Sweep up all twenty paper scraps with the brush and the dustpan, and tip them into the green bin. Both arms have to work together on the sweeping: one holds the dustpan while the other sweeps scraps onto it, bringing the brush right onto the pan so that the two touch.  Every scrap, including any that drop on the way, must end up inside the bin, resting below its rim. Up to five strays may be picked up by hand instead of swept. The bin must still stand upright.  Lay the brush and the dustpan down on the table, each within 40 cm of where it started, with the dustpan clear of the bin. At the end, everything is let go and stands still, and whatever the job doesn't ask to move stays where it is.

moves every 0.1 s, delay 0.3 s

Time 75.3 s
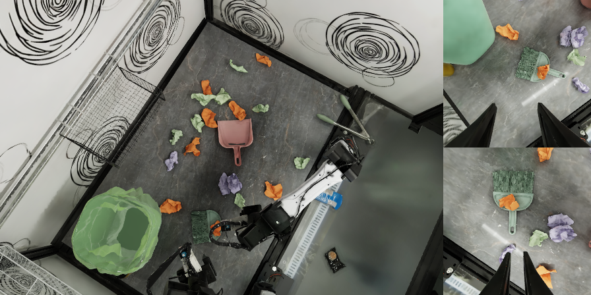C579 R520777239462592499487496599021 L481767206486589543591494540064

R476504483491502532516
R477506484492502530511
R473507485492501524507
R470510487493501519500
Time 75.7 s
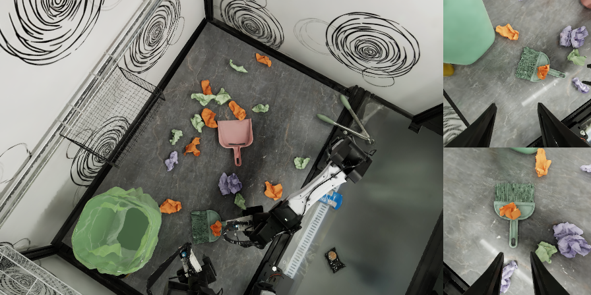C579 R518786238441580497489496599043 L481767206486589543591494540064

R474508489495500513500
R480514492497500508500
R483515493498499506500
R486513495498499504500
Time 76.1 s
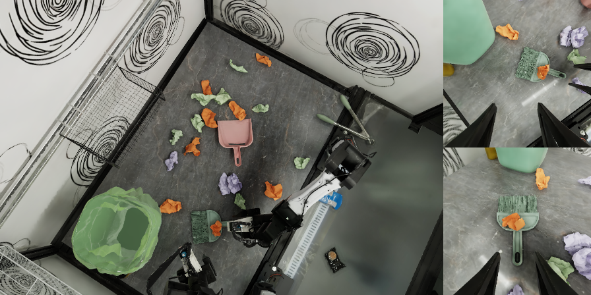C579 R514790235426567493490500600052 L481767206486589543591494540064

R488516495499499503500
R489514495499499503500
R490513494499498502500
R491513494
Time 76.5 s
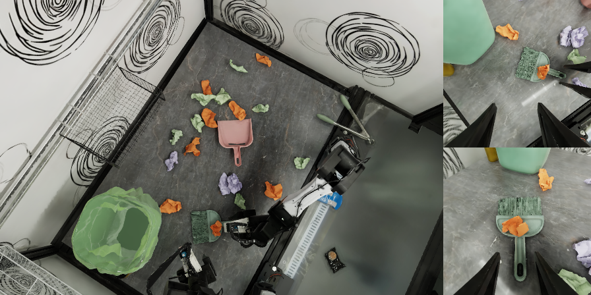C579 R510795234424565492490501600052 L481767206486589543591494540064

R490510494
R490510493498498502500
R490509492498498502500
R493508493499499502500
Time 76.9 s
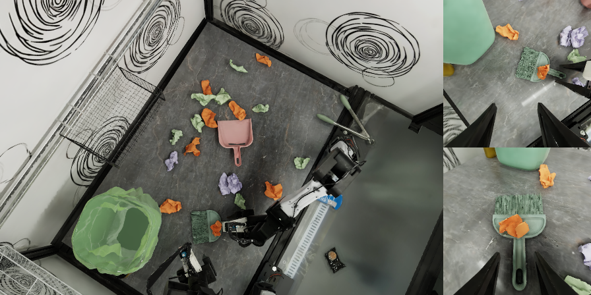C579 R509798234424565492490501600052 L481767206486589543591494540064

R495506495
R496504495
R495503496
R496504496
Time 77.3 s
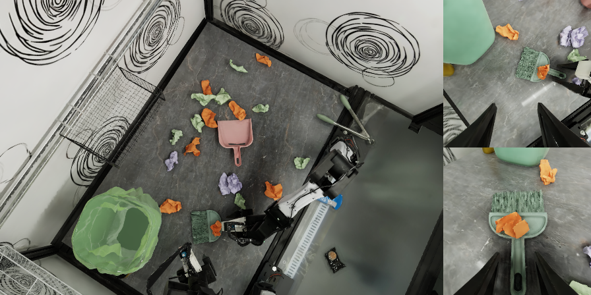C579 R509801234424565493491500600052 L481767206486589543591494540064

R497505496
R497505496
R497505497
R497505497
